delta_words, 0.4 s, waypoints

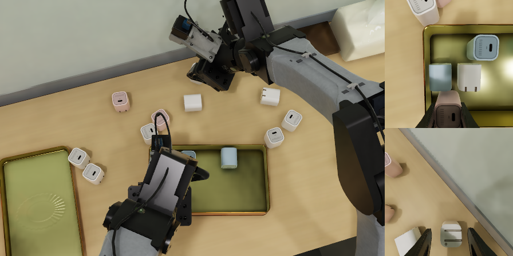R 10 781 397, -57 78 25, 39 0 92, 47. L -52 789 139, 1 94 35, 100 -1 0, 29. Camera 838, 0 95 32, 100 0 0

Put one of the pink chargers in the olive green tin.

R right 2 down 25 cw 1 tipright 1 open 1 L left 1 down 14 near 2 tipaway 0 close 8
